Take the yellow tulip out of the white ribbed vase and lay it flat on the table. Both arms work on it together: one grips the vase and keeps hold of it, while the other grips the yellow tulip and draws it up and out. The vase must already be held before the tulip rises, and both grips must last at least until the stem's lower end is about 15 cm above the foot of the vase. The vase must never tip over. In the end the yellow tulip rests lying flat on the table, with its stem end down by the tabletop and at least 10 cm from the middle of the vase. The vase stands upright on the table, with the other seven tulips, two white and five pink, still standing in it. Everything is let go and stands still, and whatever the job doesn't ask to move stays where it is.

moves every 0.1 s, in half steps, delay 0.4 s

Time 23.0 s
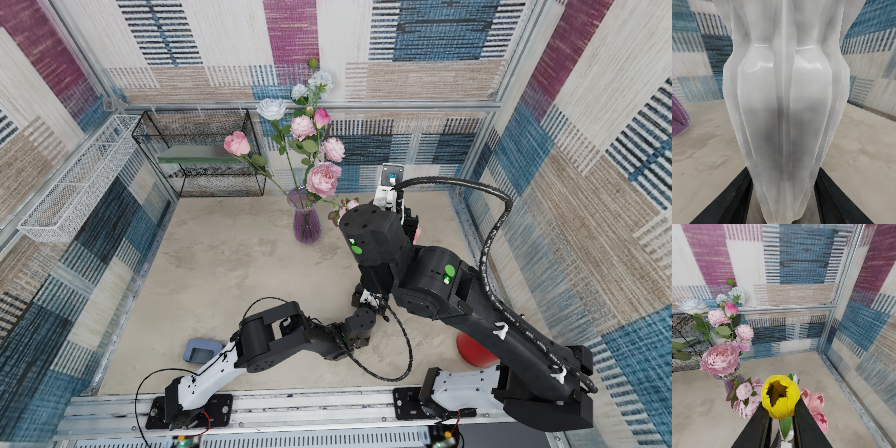C552 R521598340515517597599499485016 L529701350532504594595500467054

R505510494496504489490 L500502500501502502490
R503508495498504492490
R501506496498502494490 L500502500499500503504
R501504496
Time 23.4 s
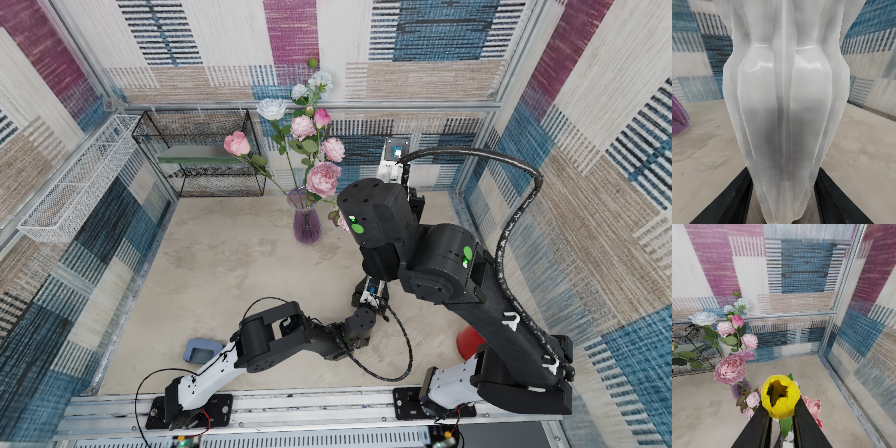C552 R520588340514517598599499486016 L529701350533504594595501467054

R499502496 L500504500498500501490
R499502496
R499502496 L500502500498500501504
hold
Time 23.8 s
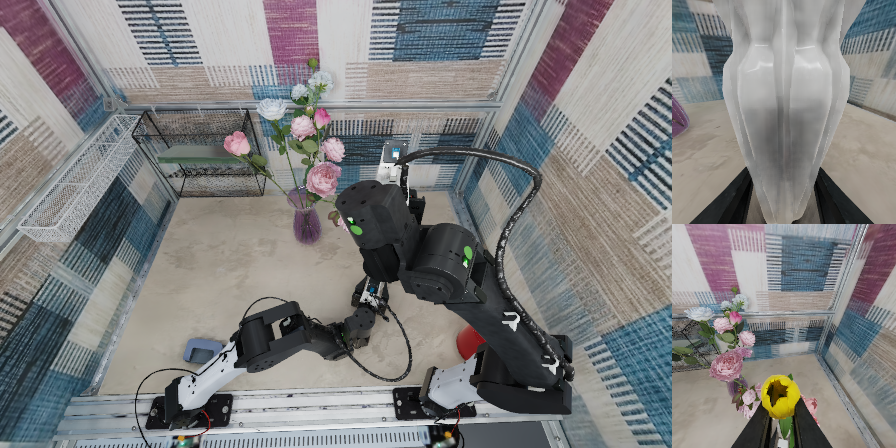C552 R521589339515518597599496486016 L529701350533504594594501467054

R499502496 L500504500498500501490
hold
L500502500498500501504
hold
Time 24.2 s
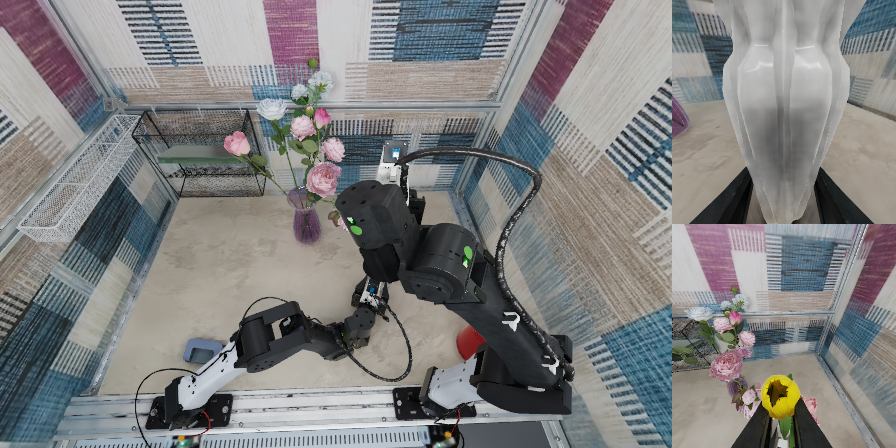C552 R521589339514518597599496486016 L529701350533504594594501467054

L500502500498500501490
hold
L500502500498500501504
R502496499
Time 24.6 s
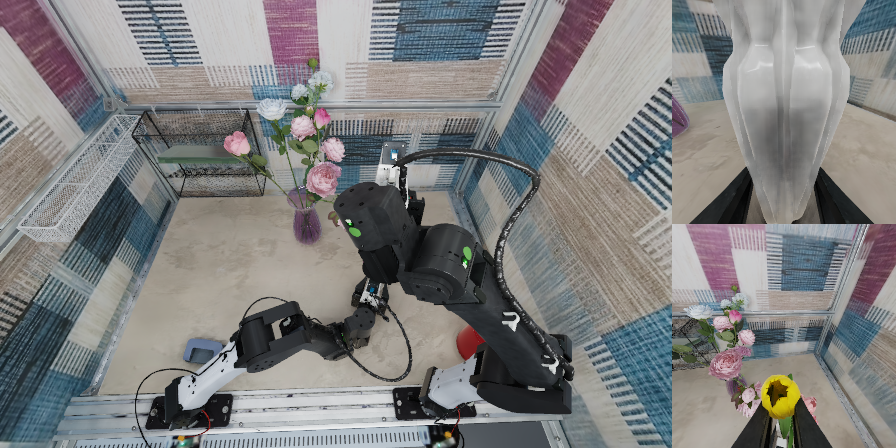C552 R521590339515518597599495486016 L529701350533504594594501467054

R502496499 L500502500498500501490
hold
L500502500500500500504
hold
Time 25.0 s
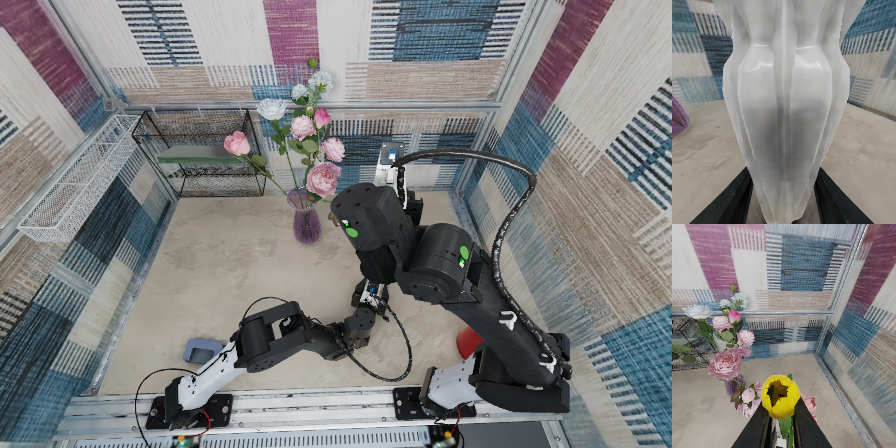C552 R520590339516518597599495485016 L529701350533504594594501467054

L500500500500500500490
R490498482501492502490
R480494464500482506490 L500500500500500500504
R473488439499468511490 L500500500500506500500
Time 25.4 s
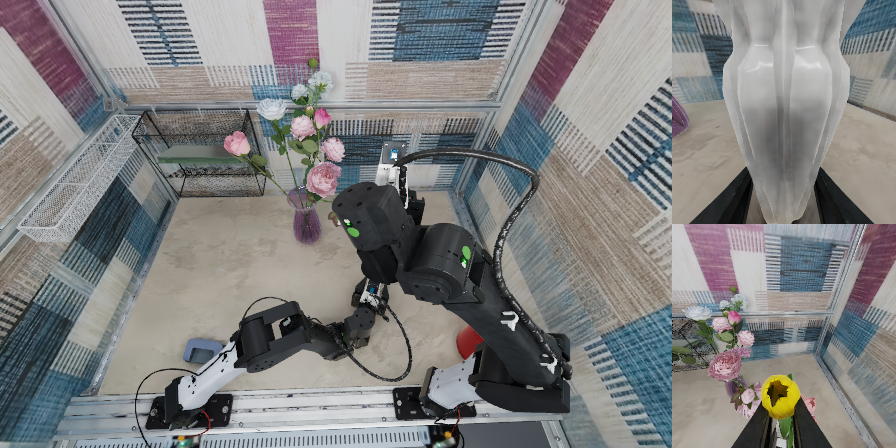C552 R521589339516518597599495485016 L528701350533504594594501467054

R477480426498460513490 L500500500500512500490
R495482443500470513490 L500500500500512500490
R498484446499468509490 L503498497500522500504
R487488443497462505490 L505498496501532502500
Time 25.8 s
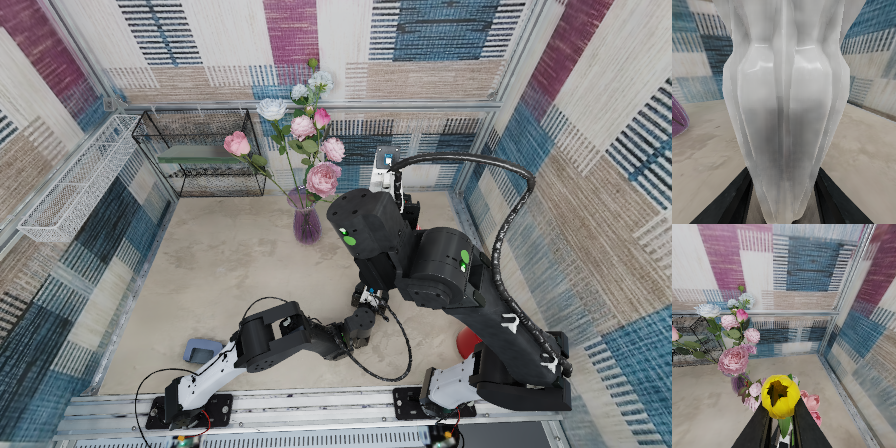C552 R517589336509518598600495492016 L528701350533504594594501467054

R469494434495452497490 L505498496501542502490
R467498435495448491490 L510496493501550502490
R475506441497450482490 L513496489503554501504
R481514445497450476490 L517496486503558501500
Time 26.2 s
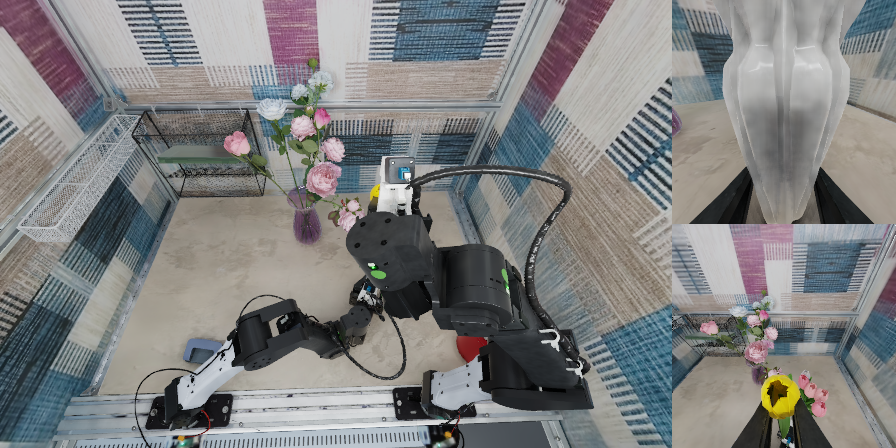C552 R515585325491517598600502509016 L528701350540505592592500460054

R483530453499452469490 L517498482503560501490
R480544456499454465490 L521498479503562501490
R477566461501458458490 L522498476504564501504
R473580460502460453490 L523498474504564501500
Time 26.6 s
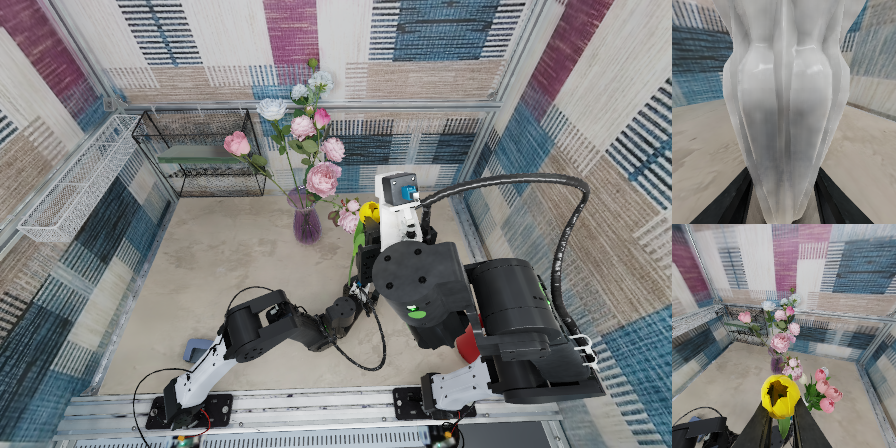C552 R510584315467519593594501533016 L527701352558506581581499442054

R470592465502464451490 L523498468502564499490
R471596469500468452490 L523498466502562499490
R478580476499474463490 L524498463502552499504
R480580477497478465490 L528500462502552499500
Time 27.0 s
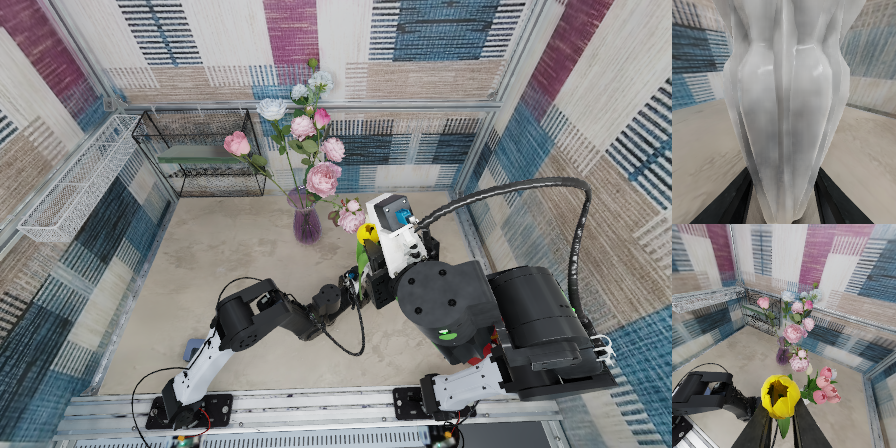C552 R508590309453525585585487551016 L526701353576506565565499424054

R481584479497480465490 L527500464502550499490
R483586480496480466490 L525500467502550499490
R481592481495482464490 L527500464504550499504
R484594482496484466490 L526502463503550497500
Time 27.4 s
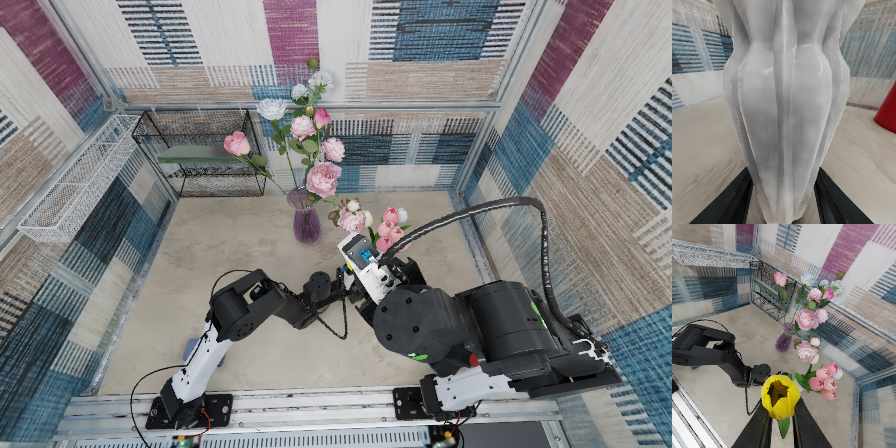C552 R505603306450536579573469560016 L525701354588506547547498412054

R484598484496486466490 L526502463505552494490
R488570487495488476490 L524502463505542494490
R486568488493490479490 L522502464503540495504
R486572490493492477490 L522502464503538497500
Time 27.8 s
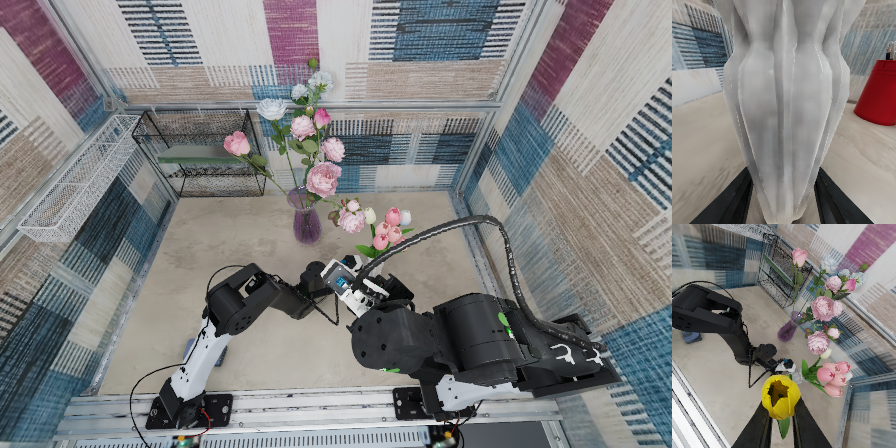C552 R503616303452545576563457565016 L525700354595508531531497405054

R482594489493492471490 L522502464503542497490
R484576490495492476490 L519504467503536495490
R482578491493492477490 L519504467503532495504
R481580493493494477490 L518504469505530494500
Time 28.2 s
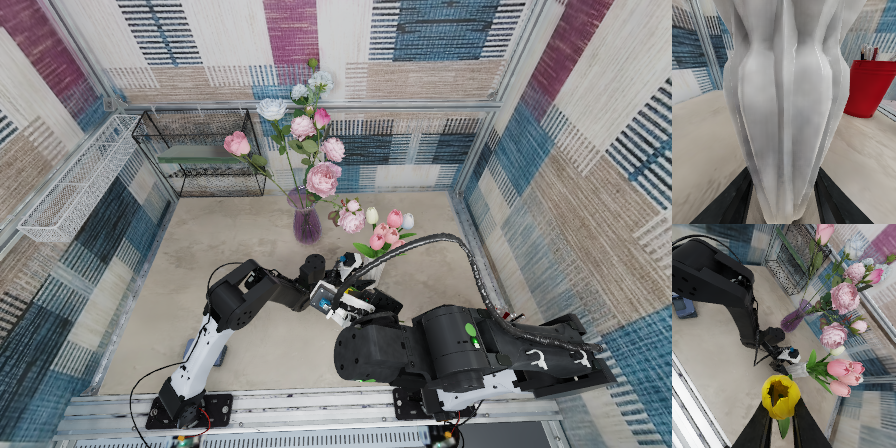C552 R502628302457553573554449568016 L526701353598507517517497402054

R480594496492496473490 L518504469503530495490
R482580497493496477490 L516504470503526495490
R485580498491496478490 L516504472503520497504
R485580498491498478490 L514504472503516497500
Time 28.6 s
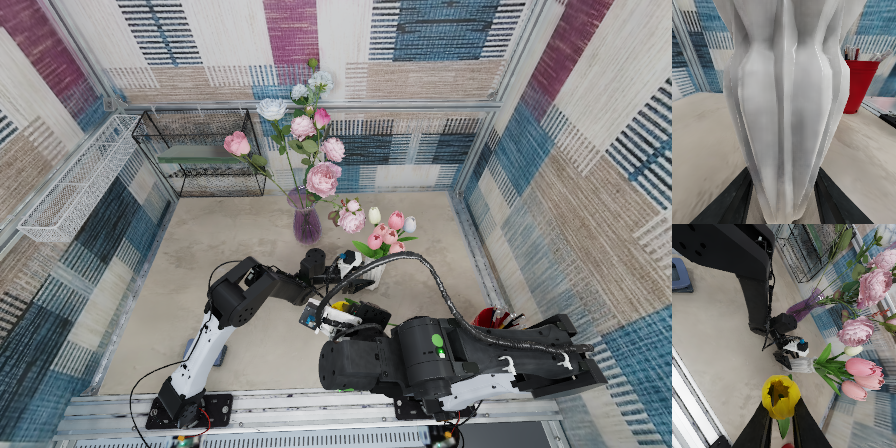C552 R500640301463559572544443570016 L526701353600507506506497400054

R485596500489498472490 L515504474503514497490
R487582500490498476490 L515504474503514495490
R490582501490500476490 L515504474503514495530
R490582501490500476490 L516504476501514496530
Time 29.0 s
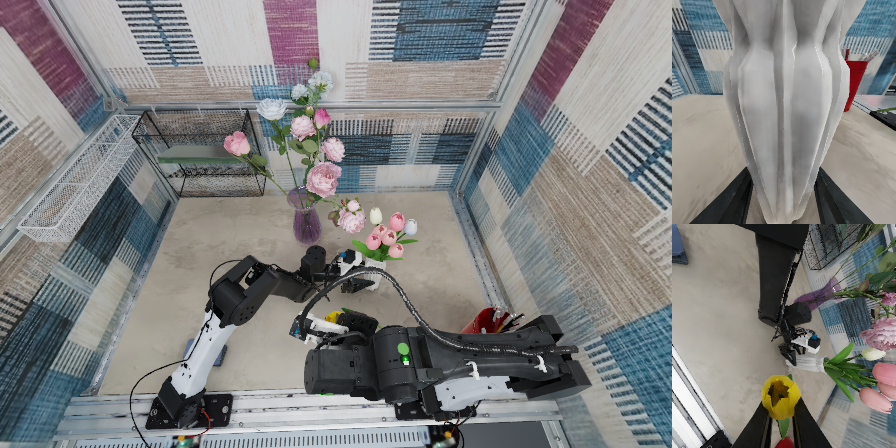C552 R498651300471565570536439571016 L527701352600507500500497400054

R489598504489500470490 L516500478503512495520
R495582504490500474490 L516490483506510492500
R495582506488500474490 L516482484510508491500
R495584506488502474490 L517482486510508491500
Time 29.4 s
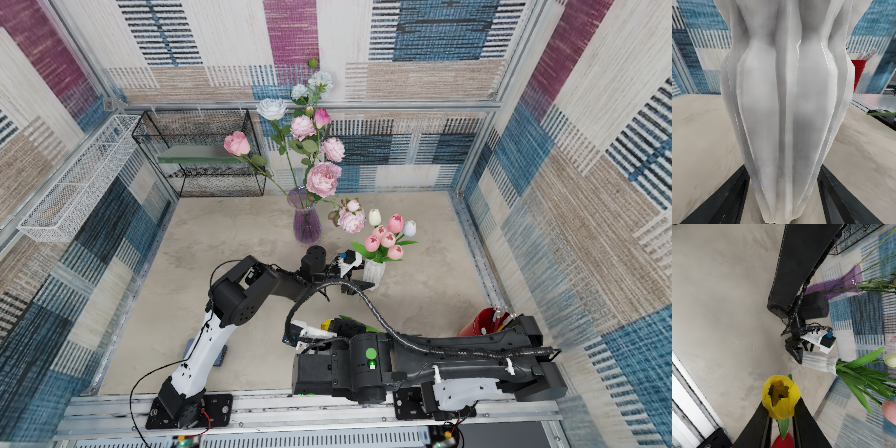C552 R496663301480570569529437572016 L527702351600507498499496400072

R496600508486502469490 L517482486510508491500
R499582504488502474490 L517480486512508490500
R502578508488502474490 L503476489512508490500
R503580510488504474490 L486472490512508492500
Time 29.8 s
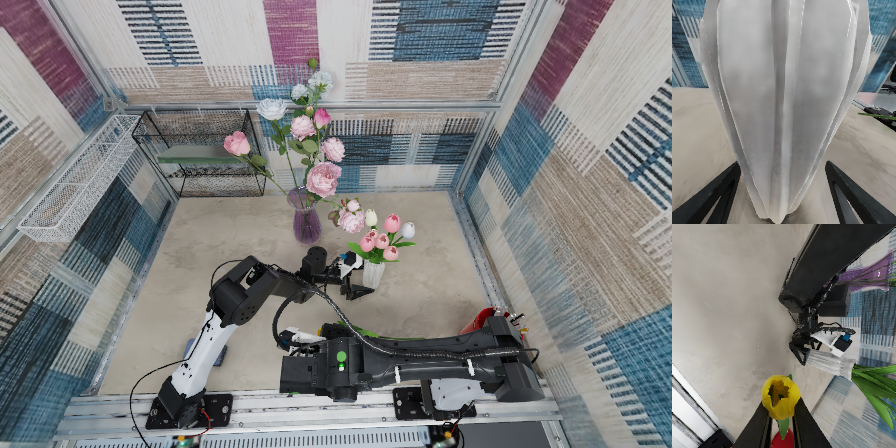C552 R494675302490573567521436574016 L526704351600509497497493400082

R504596513486504469490 L474470489513508494500
R507578508486502475490 L480462490514508491500
R507576508486502475490 L466434498518506492500
R507578510485502473490 L450422501520506496500
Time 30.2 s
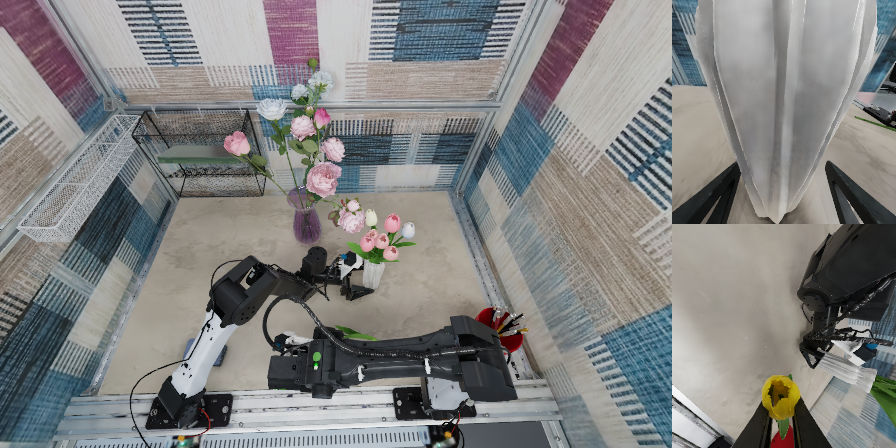C552 R492686303501576565515436575016 L526704350599510496497492400082

R509570510486502475490 L460424498519506494500
R509564508487502479490 L459410502522506497500
R504550507487502485490 L457410497521506502500
R504538505490502488490 L468426491518508503500
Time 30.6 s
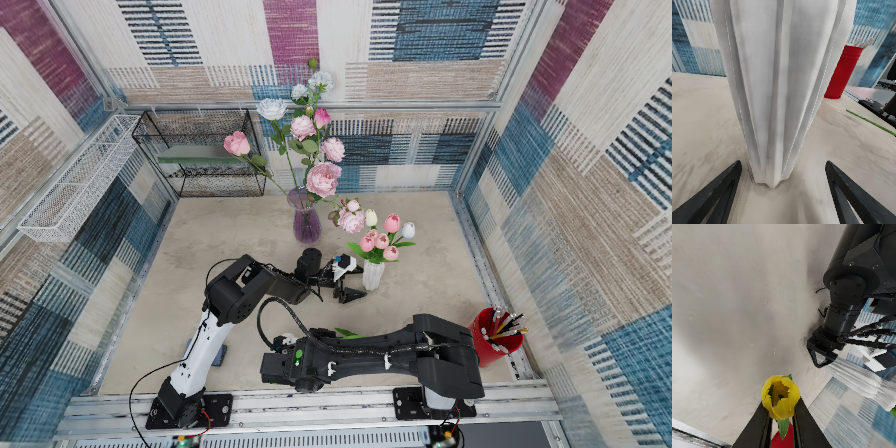C552 R491698305512578562509437577016 L520707349599515495497488401082

R506542505490500488490 L472422492519508500500
R505542503489500493490 L469430495518508503500
R503536501490500495490 L479446492515508502500
R504528501491502497490 L493450492516508497500
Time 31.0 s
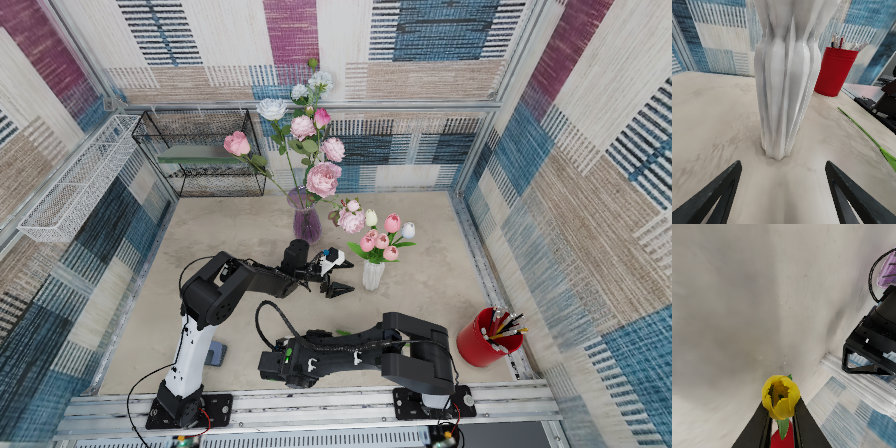C552 R491707307521578559503439579016 L510700350598520497500490401082

R503518497491502499517 L508460491515508493500
R504512492492502500517 L512466492514508491500
R498490473494502500514 L513460494515508489500
R496468455492502496500 L515458495517508488500
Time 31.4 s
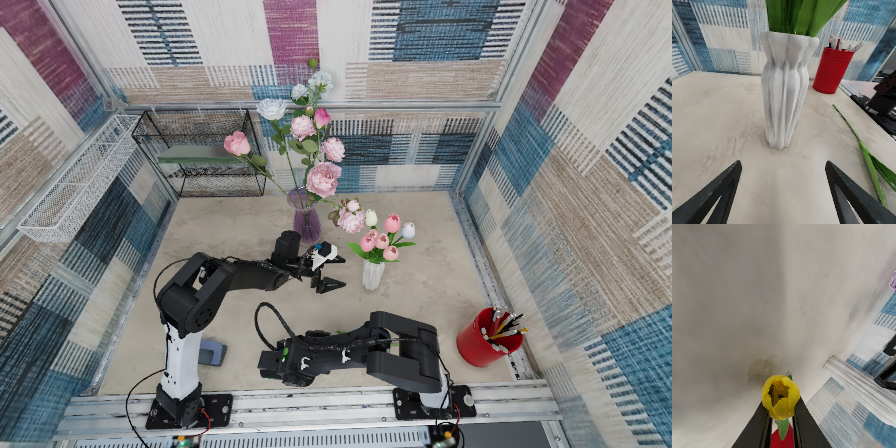C552 R491711308524577559500440580016 L504695351597525498501491400082

R499466456492504496500 L515458495517508488500
R510450463493504492500 L515456495517508488500
R526444477492506488500 L515456495517508488500
R528436483494504487500 L515456495517508486500
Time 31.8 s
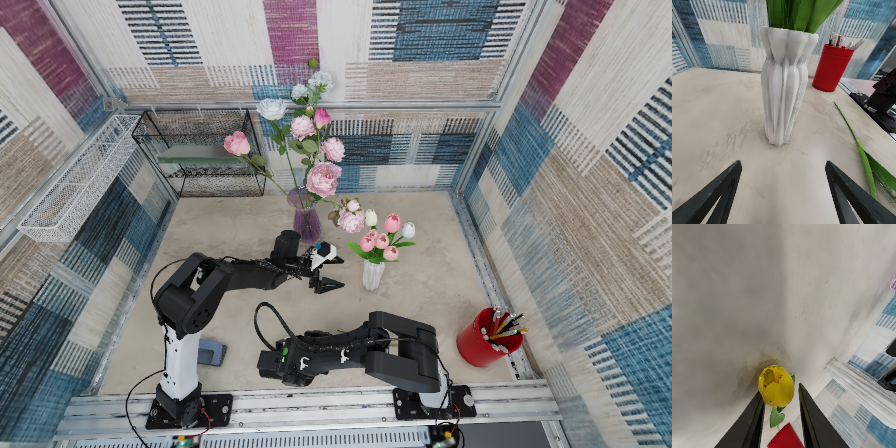C552 R490711307522578558501440580031 L503695351596527498501490401082

R527442485493504490500 L516454497519508486500
R527446485493502492500 L516454497519508486500
R528452489493502492500 L516452497519508486500
R526458490493502492500 L516454497519508486500
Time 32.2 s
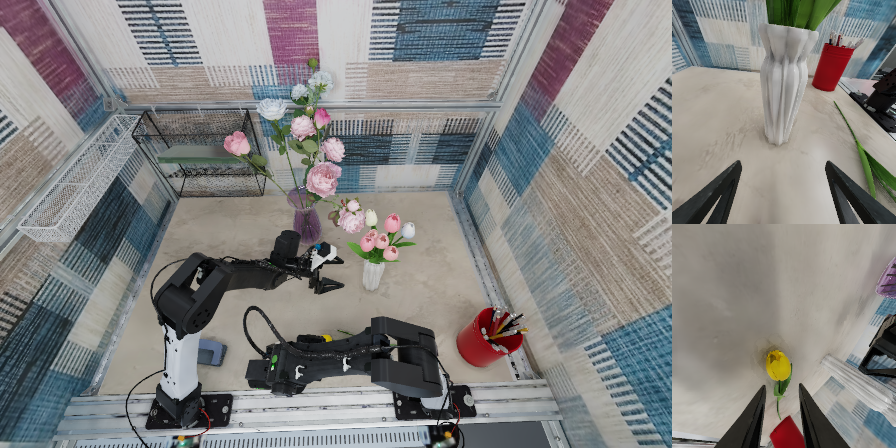C552 R486704303521579558502440580032 L503696350596528498500489401082

R524462490493502492500 L516454497519508486500
R522466489493502492500 L518454497519508486500
R522470489494502494500 L518454497519508486500
R522470489494502494500 L518454497519508486500
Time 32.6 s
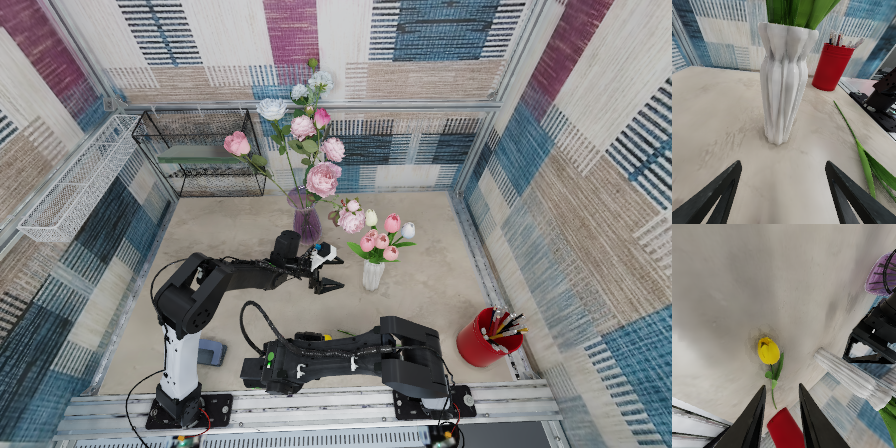C552 R486697302522578558502440580032 L503696350596528497500489401082

R522470491494502494500 L516452497519508486500
R522472491494502494500 L516452497519508486500
R522478491494502495500 L513456500517506488500
R522484491494502495500 L513456500517506488500
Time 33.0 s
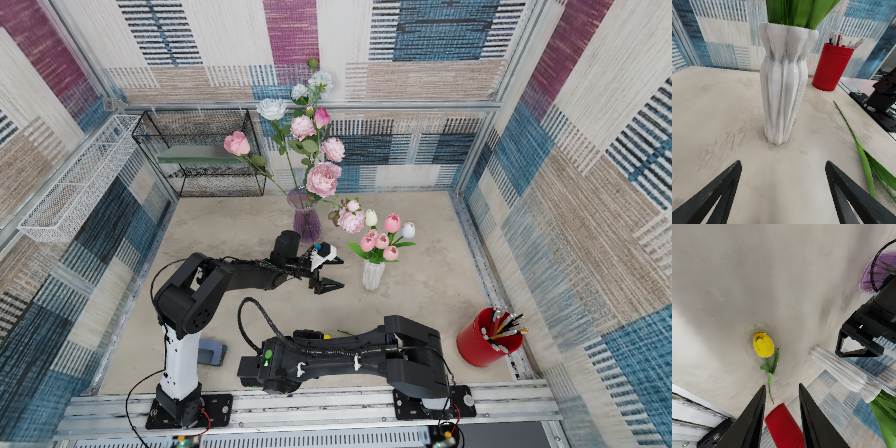C552 R486693302523578558502440580032 L503696350596528497500489401082

R522486491494502495500 L513458500517506488500
R520488492494502495500 L513458500517506488500
R520488492494502495500 L513458500517506488500
R520488490492500496500 L513458500517506488500
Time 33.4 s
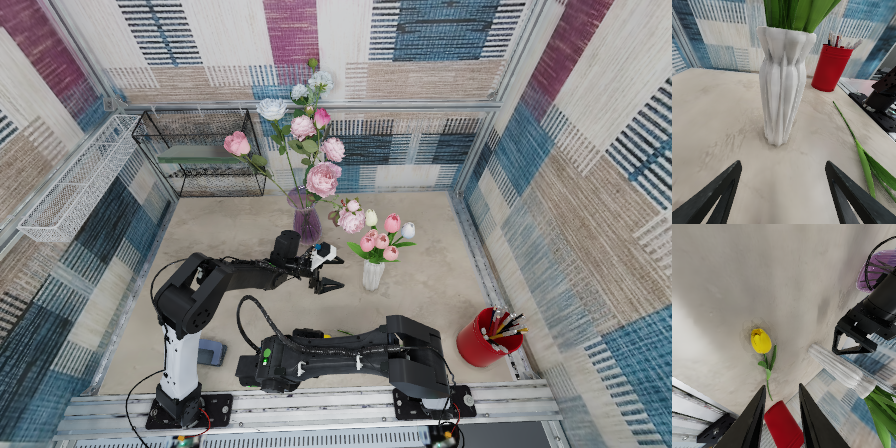C552 R486691302523578558502440580032 L503695350596527497500490401082

R518488490492500496500 L513458500517506488500
R520488490494500495500 L511460501515506489500
R518490492494500495500 L511466501512504492500
R518490492494500495500 L509476501508502493500
R518490492494502495500 L509484501505502496500
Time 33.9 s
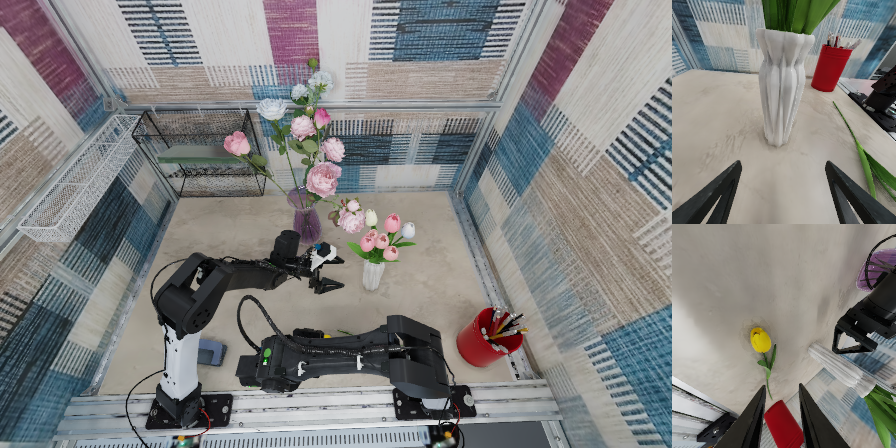C552 R486691302523578558502440580032 L503695350596526497499491400082

R518490492494502495500 L507486502
R518490492494502495500 L507490502
R518490492494500495500 L507490502
R518490492494500495500 L507490502
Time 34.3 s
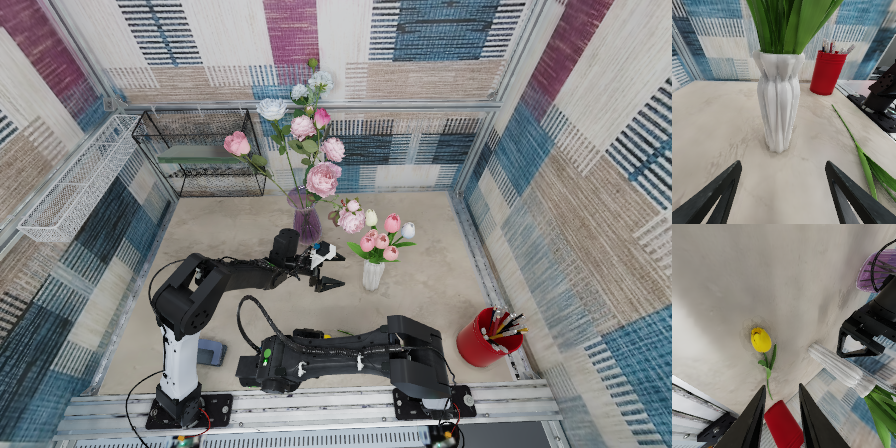C552 R486691302523578558502440580032 L504692350597523497497496400082

R517490493494500495500 L507490502
R515492493494500495500 L507490502
R515494493494500495500 L505490503
R513494494495500497500 L503492503
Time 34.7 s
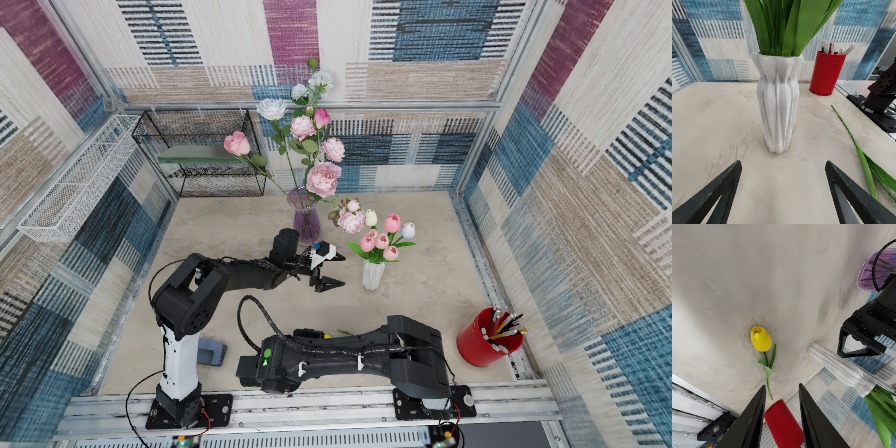C552 R487691302523578558502440580032 L504691350597523496497496400082

R513494494
R513494494
R513494494
R513494494
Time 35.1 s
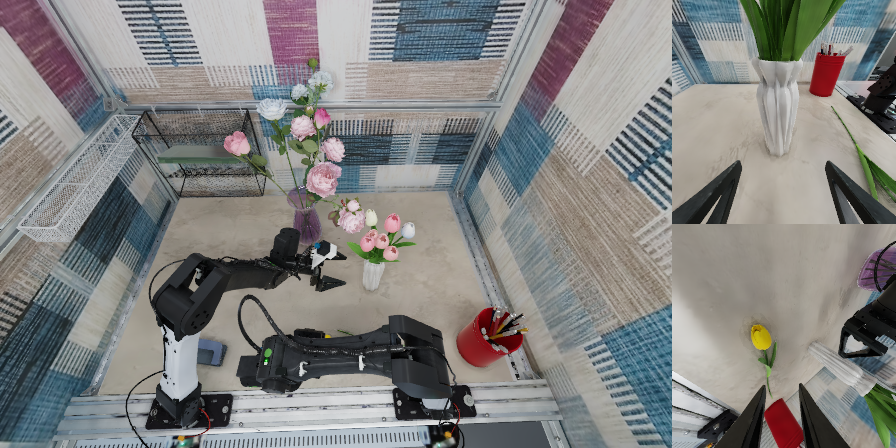C552 R487691301524578557502441581032 L505690350597522496497497400082

R513494494494500495500
R513494496
R510498497
R506500498
R506498498
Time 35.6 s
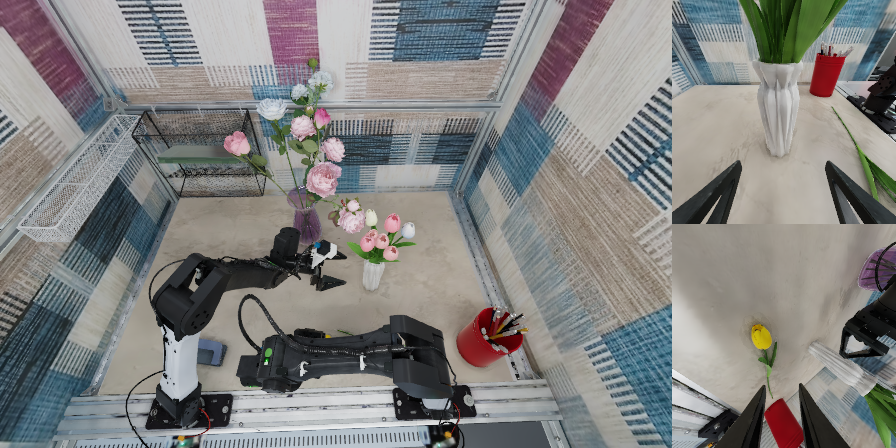C552 R487690301523579557502441581032 L505690351597522496497498400082

R504498501
R504498501
R504498501
R504498501
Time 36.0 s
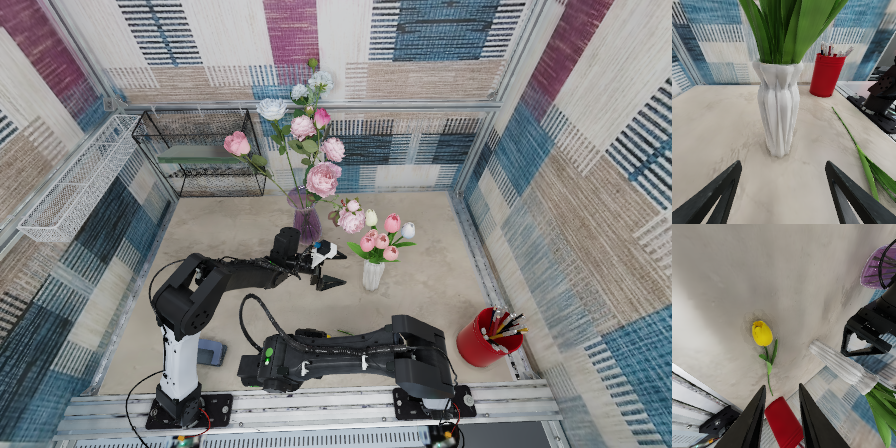C552 R488690301524579556502442582032 L505690351597522496497498400082

R504498501
R504498501
hold
hold
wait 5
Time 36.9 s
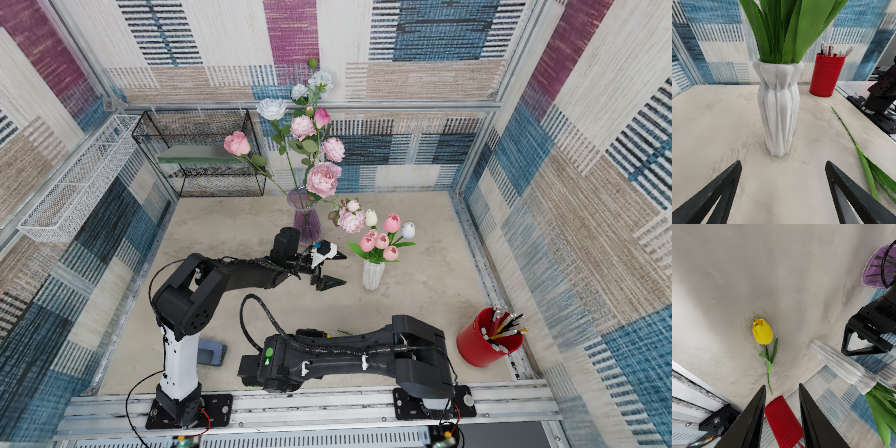C552 R489690301525579555501443582032 L505690351597522496497497400082

hold
hold
hold
hold
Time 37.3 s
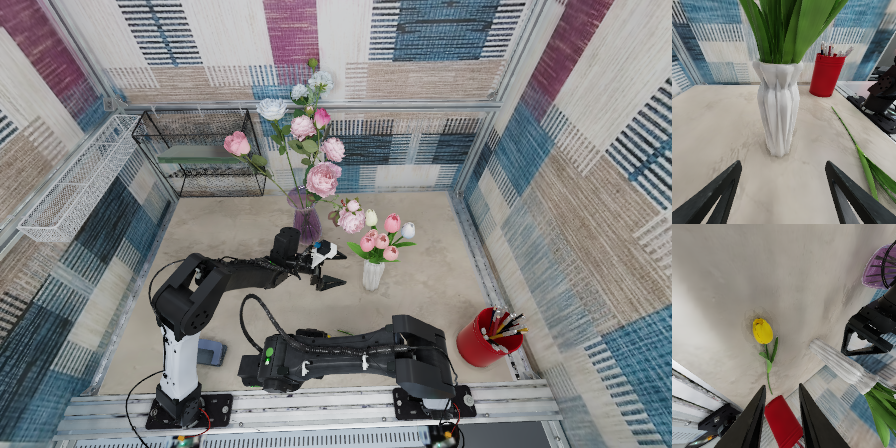C552 R489690300525579555500443582032 L505690351597522496497497400082

hold
hold
hold
hold
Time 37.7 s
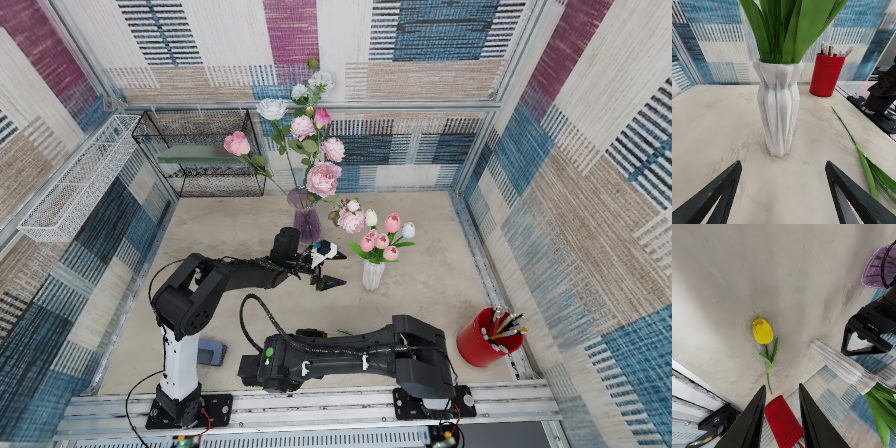C552 R489690300525579555500443582032 L505690351597522496497498400082

hold
hold
hold
hold
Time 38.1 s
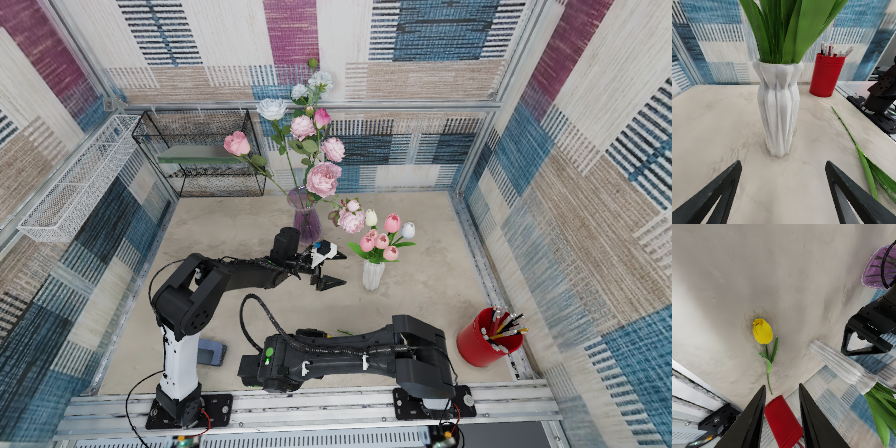C552 R489690300525579555500443582032 L505690351597522496497498400082

done
